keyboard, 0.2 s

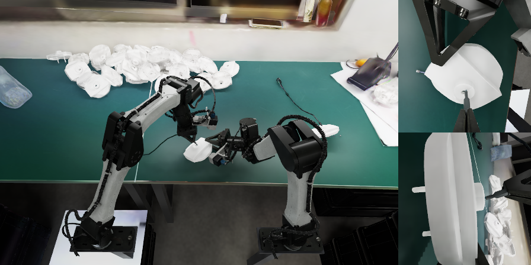R 41 839 522, -89 35 28, -26 -92 31, 18. L -24 789 502, 25 94 -22, 3 -23 -97, 3. Camera 880, 0 83 56, 100 0 0

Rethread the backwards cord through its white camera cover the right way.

R> r1 w1 x13 L> r1 x3
